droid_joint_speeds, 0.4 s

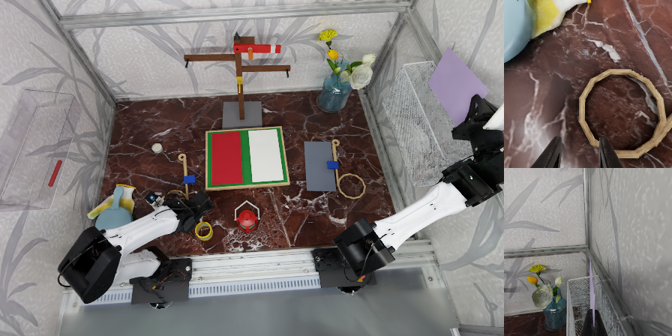R joints -66 66 76 -3 -56 7, 254 -529 489, 98 -16 8, -16 -99 -3, 1. L joints -44 71 30 -52 -40 -96, 180 281 54, 41 49 -77, 78 -63 1, 33. Camera -135 4 987, 45 -2 -89, -7 -100 -1

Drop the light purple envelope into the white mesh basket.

[0.00, -0.06, -0.22, 0.16, -0.01, 0.01, 1.00, 0.00, 0.00, 0.00, 0.00, 0.00, 0.00, 0.64]
